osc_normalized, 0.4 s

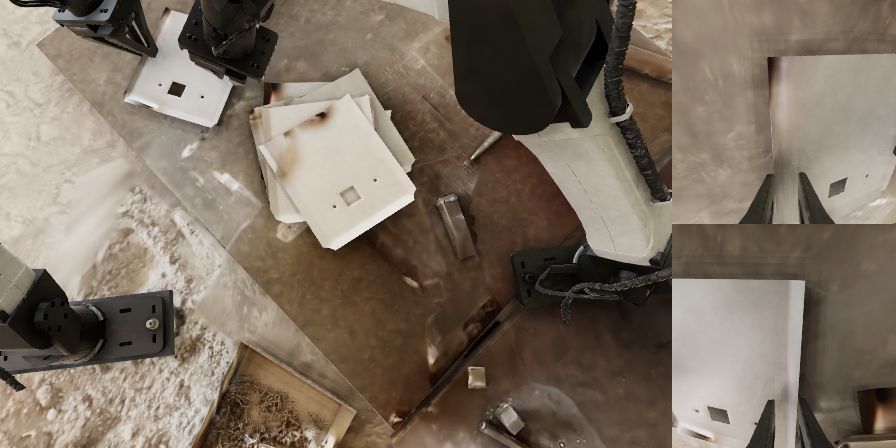R 326 117 26, 12 26 -96, -39 -87 -29, 17. L 379 233 31, -11 -28 -95, -38 -87 31, 17. Camera -10 2 516, 21 -1 -98, -12 -99 -1

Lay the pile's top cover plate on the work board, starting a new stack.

[0.019, 0.013, -0.033, 0.023, 0.000, -0.022, 0.67, 0.004, -0.029, -0.058, -0.001, 0.001, -0.021, 0.66]
